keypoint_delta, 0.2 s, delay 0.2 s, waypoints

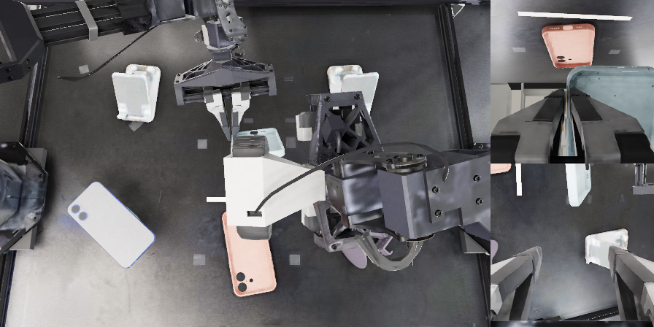R 68 494 146, -20 90 40, -7 -42 91, 50. L -30 678 248, 10 72 -68, 99 -3 10, 2. Camera 805, -1 96 28, 100 1 0

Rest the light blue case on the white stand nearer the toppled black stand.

R465513490539497526537491514 L503495497498498498506498498
